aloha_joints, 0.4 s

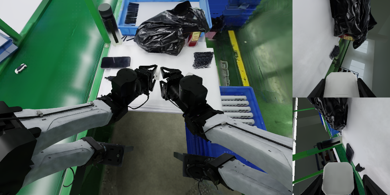R joints 34 81 24 38 1 101, 328 -10 122, 79 52 -32, -37 -2 -93, 67. L joints -30 83 25 40 1 -101, 342 25 124, 81 -50 -31, 35 0 94, 53. Camera 58 2 549, 37 10 -93, 12 -99 -6
[-0.528, 1.441, 0.429, 0.700, 0.023, -1.758, 0.56, 0.599, 1.416, 0.425, 0.663, 0.014, 1.761, 0.71]

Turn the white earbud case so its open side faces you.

[-0.528, 1.441, 0.429, 0.701, 0.023, -1.758, 0.49, 0.604, 1.440, 0.452, 0.681, 0.019, 1.762, 0.66]
